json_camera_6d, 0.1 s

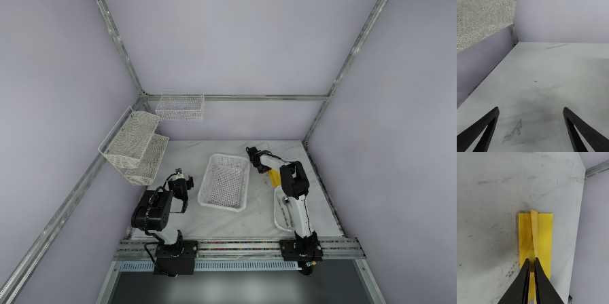R 278 109 1039, 58 24 78, 77 -47 -43, 8. L -296 165 950, -31 -40 86, 95 -15 28, 94. Camera 900, 1 -65 -76
{"right": {"position": [0.278, 0.109, 1.039], "rotation": [-0.267, -0.849, 0.455, 0.772, -0.471, -0.427], "gripper": 0.008}, "left": {"position": [-0.296, 0.165, 0.950], "rotation": [-0.013, -0.905, -0.424, 0.949, -0.145, 0.280], "gripper": 0.094}}

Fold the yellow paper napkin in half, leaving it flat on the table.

{"right": {"position": [0.268, 0.117, 1.046], "rotation": [-0.257, -0.843, 0.473, 0.782, -0.469, -0.411], "gripper": 0.000}, "left": {"position": [-0.296, 0.164, 0.950], "rotation": [-0.013, -0.905, -0.425, 0.949, -0.145, 0.280], "gripper": 0.094}}
